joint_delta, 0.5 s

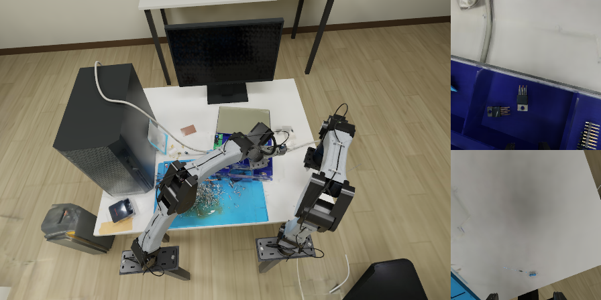R joints -29 89 78 -79 0 0, 232 -380 141, -1 1 -100, -49 -87 0, 39. L joints -54 133 118 -48 3 33, 327 -210 89, 24 -41 -88, -97 -8 -22, 17. Camera -141 -42 931, 53 -2 -85, -8 -100 -3

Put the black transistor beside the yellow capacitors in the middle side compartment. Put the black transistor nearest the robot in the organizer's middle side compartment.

R500500500500500500501 L501274286482507503533
